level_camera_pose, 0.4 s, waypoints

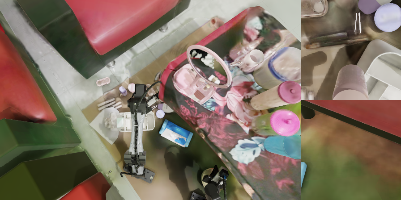R 353 996 -148, 35 53 77, 91 -1 -41, 0. L -31 996 193, 13 98 16, 52 7 -85, 31. Camera 1222, 0 97 22, 100 0 0
R588749213535553577591499459000 L492749298513598516552507415031

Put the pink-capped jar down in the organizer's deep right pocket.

R588749213535553577592499460000 L501751280513599499507498400000
